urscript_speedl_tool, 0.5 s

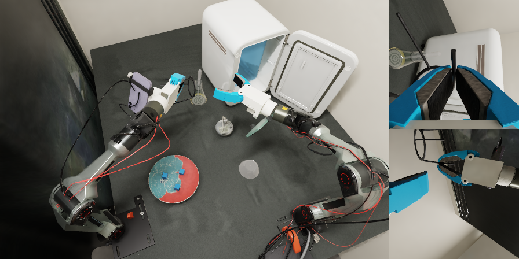R 103 644 615, -79 -2 61, -59 -24 -77, 128. L -66 632 628, 28 34 90, 27 -93 27, 5. Camera 962, -1 84 54, 100 2 0

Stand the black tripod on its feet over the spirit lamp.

speedl(in_tool([0.002, 0.078, 0.065, -0.32, 0.15, -1.52]), a=5) # right
rq_move(48) # right
speedl(in_tool([0.000, 0.002, 0.001, 0.00, 0.00, -0.01]), a=5) # left
rq_move(255) # left
